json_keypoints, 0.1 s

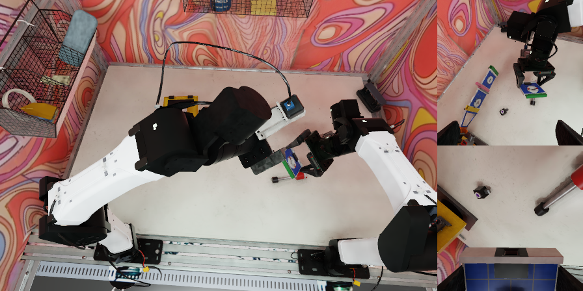R 270 -180 147, 9 57 -81, -68 -56 -47, 77. L 199 -57 405, 55 -61 -57, -83 -49 -26, 91. Camera -87 24 853, 48 3 -88, 6 -100 0
{"right": {"points": [259.0, -249.2, 244.5, 303.3, -152.9, 170.1, 237.3, -207.7, 123.8]}, "left": {"points": [133.2, 15.6, 473.8, 153.1, -84.8, 390.2, 244.7, -30.1, 419.5]}}

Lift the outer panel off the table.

{"right": {"points": [255.3, -222.8, 267.2, 275.0, -125.9, 193.7, 233.8, -153.7, 167.5]}, "left": {"points": [112.5, 26.5, 453.5, 132.7, -67.3, 362.6, 224.7, -18.5, 400.2]}}
